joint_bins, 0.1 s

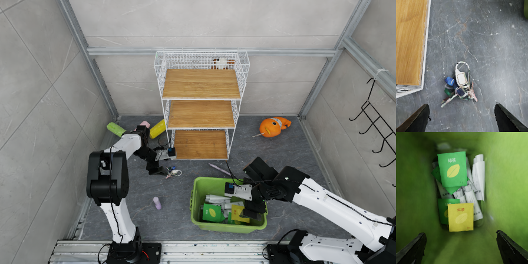R joints 46 67 57 -62 -12 -33, 144 -105 152, 6 36 -93, 99 -17 0, 87. L joints 0 109 75 -56 31 87, 347 219 71, 2 -53 -85, -100 -5 1, 78. Camera -129 59 883, 65 1 -76, 1 -100 0

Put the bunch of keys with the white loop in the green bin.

128 129 138 118 129 134 255 127 130 123 140 128 123 228
